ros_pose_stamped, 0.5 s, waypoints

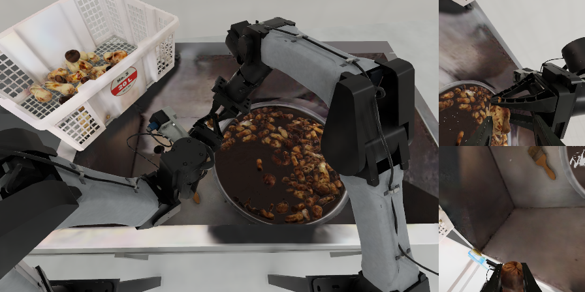R 400 -2 60, -21 57 -80, -37 -80 -47, 19. L 365 11 92, 94 -26 -21, 5 -51 86, 44. Camera 56 -4 552, 47 -2 -88, -2 -100 1
right_pose: {position: {x: 0.4000, y: -0.0017, z: 0.0599}, orientation: {x: -0.935, y: 0.151, z: 0.159, w: 0.277}}
right_gripper: {position: 0.0195}
left_pose: {position: {x: 0.3646, y: 0.0111, z: 0.0922}, orientation: {x: 0.717, y: 0.301, z: 0.493, w: 0.391}}
left_gripper: {position: 0.0440}

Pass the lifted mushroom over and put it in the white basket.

right_pose: {position: {x: 0.4003, y: -0.0022, z: 0.0594}, orientation: {x: -0.936, y: 0.151, z: 0.158, w: 0.275}}
right_gripper: {position: 0.0182}
left_pose: {position: {x: 0.3753, y: 0.0072, z: 0.0698}, orientation: {x: 0.737, y: 0.285, z: 0.486, w: 0.373}}
left_gripper: {position: 0.0391}
